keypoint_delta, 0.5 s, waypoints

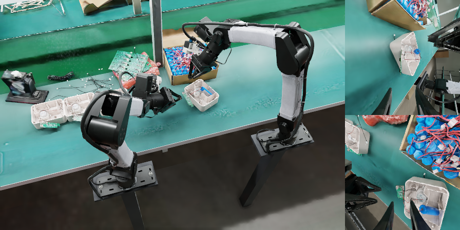R 82 886 811, -50 85 -15, 67 49 56, 24. L 15 920 714, 72 52 46, 58 -82 2, 36. Camera 1004, 0 82 57, 100 0 0

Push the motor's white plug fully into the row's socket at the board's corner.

R500500500497498498503502503 L499494502505492500500500503
